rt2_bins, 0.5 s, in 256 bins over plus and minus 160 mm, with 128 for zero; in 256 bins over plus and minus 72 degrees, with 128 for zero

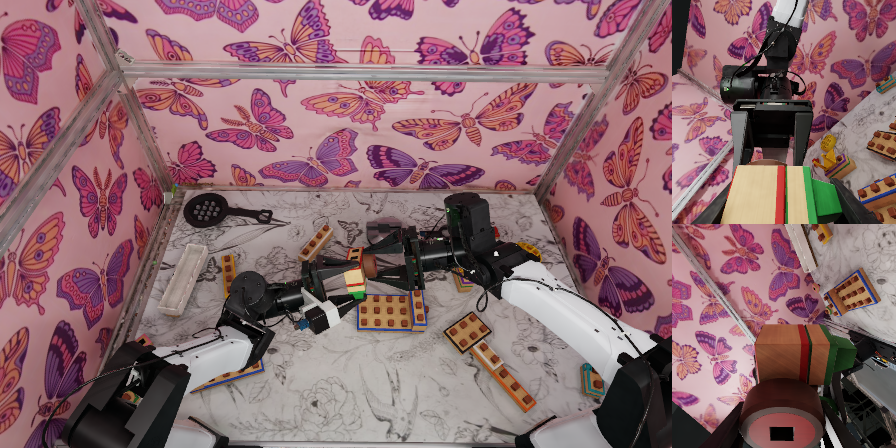R 283 -2 285, 1 96 -26, -50 -23 -84, 51. L 250 27 278, 17 -97 18, -51 -24 -83, 63. Camera -116 71 879, 64 -1 -77, 0 -100 1

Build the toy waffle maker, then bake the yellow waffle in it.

0 130 123 131 128 127 127 157 133 132 123 128 131 132 123
